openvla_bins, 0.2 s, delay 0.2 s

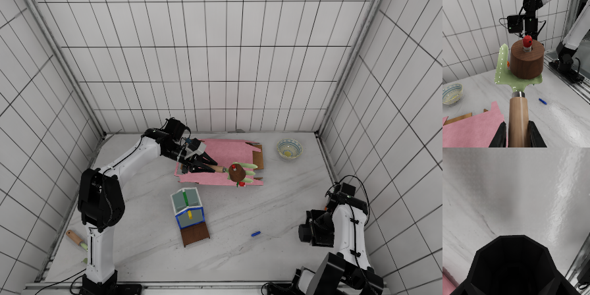R 309 294 798, -13 56 82, -3 82 -57, 65. L -33 68 802, 93 35 -1, -30 78 -54, 23. Camera 898, -1 -66 -75

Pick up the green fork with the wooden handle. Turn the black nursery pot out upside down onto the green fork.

129 136 134 126 129 126 66 128 128 128 128 128 128 0
